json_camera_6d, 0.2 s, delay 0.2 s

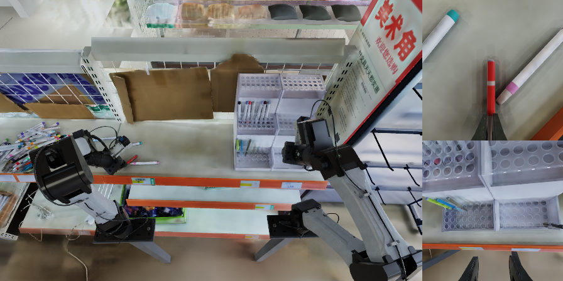R 260 39 787, -10 -2 99, 99 12 11, 33. L -363 98 977, 38 23 89, 73 52 -45, 7. Camera 888, -1 -54 -84
{"right": {"position": [0.260, 0.039, 0.787], "rotation": [0.124, -0.992, -0.008, 0.987, 0.122, 0.105], "gripper": 0.033}, "left": {"position": [-0.363, 0.098, 0.977], "rotation": [0.569, -0.822, -0.031, 0.728, 0.521, -0.446], "gripper": 0.007}}

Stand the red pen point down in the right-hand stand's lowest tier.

{"right": {"position": [0.132, 0.010, 0.776], "rotation": [0.188, -0.982, -0.022, 0.909, 0.166, 0.383], "gripper": 0.034}, "left": {"position": [-0.311, 0.034, 0.889], "rotation": [0.645, -0.684, -0.341, 0.657, 0.724, -0.208], "gripper": 0.000}}
